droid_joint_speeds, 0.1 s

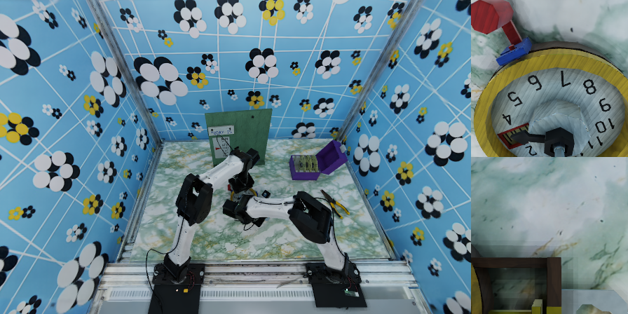R joints 63 122 83 -60 35 106, 248 -33 25, 45 -38 -81, -65 -76 0, 15. L joints -37 122 106 -73 0 -62, 329 51 84, -1 -1 -100, 42 -91 0, 40. Camera -129 66 893, 64 1 -77, 0 -100 -2

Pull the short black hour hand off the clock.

[0.00, 0.00, 0.00, 0.00, 0.00, 0.00, 1.00, -0.04, 0.03, -0.02, 0.02, 0.03, 0.08, 0.56]
